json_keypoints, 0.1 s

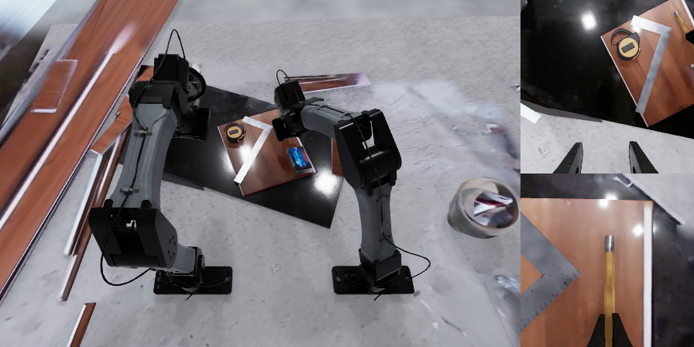R 464 -23 35, 44 15 -89, 34 -94 1, 7. L 318 212 236, 40 -6 -91, -13 -99 1, 41. Camera -165 38 874, 49 2 -87, 0 -100 -2
{"right": {"points": [411.8, -40.3, 141.8, 459.4, -9.8, 35.0, 468.7, -35.4, 35.3]}, "left": {"points": [270.6, 219.4, 345.8, 314.6, 181.5, 236.5, 322.4, 241.8, 235.6]}}

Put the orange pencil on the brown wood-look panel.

{"right": {"points": [421.7, -38.8, 148.8, 475.4, -10.0, 45.0, 482.1, -28.8, 45.1]}, "left": {"points": [270.8, 219.1, 346.1, 314.7, 180.8, 236.7, 322.6, 242.3, 235.9]}}
